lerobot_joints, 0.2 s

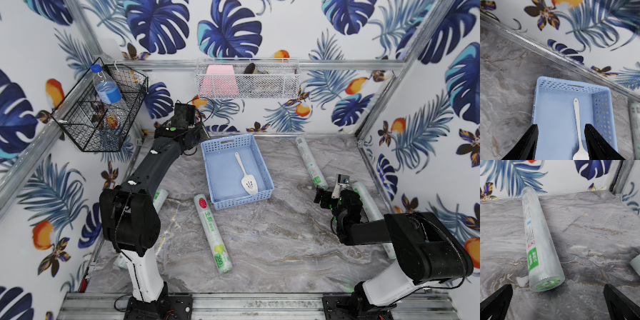R joints 4 96 23 50 9 6, 396 -309 62, 91 -11 -40, -13 -99 -4, 94. L joints -10 112 105 -35 -1 -35, 539 214 224, 72 -11 -69, 26 -87 41, 50. Camera -56 61 808, 63 0 -78, 0 -100 0
{"right_j1.pos": 3.6, "right_j2.pos": 96.2, "right_j3.pos": 22.9, "right_j4.pos": 50.2, "right_j5.pos": 9.4, "right_j6.pos": 6.1, "right_grip.pos": 100, "left_j1.pos": -9.9, "left_j2.pos": 111.8, "left_j3.pos": 104.5, "left_j4.pos": -35.3, "left_j5.pos": -1.0, "left_j6.pos": -35.0, "left_grip.pos": 53}

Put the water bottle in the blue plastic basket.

{"right_j1.pos": 3.6, "right_j2.pos": 96.2, "right_j3.pos": 22.9, "right_j4.pos": 50.2, "right_j5.pos": 9.4, "right_j6.pos": 6.1, "right_grip.pos": 100, "left_j1.pos": -6.7, "left_j2.pos": 102.2, "left_j3.pos": 100.1, "left_j4.pos": -30.1, "left_j5.pos": -9.2, "left_j6.pos": -27.5, "left_grip.pos": 59}
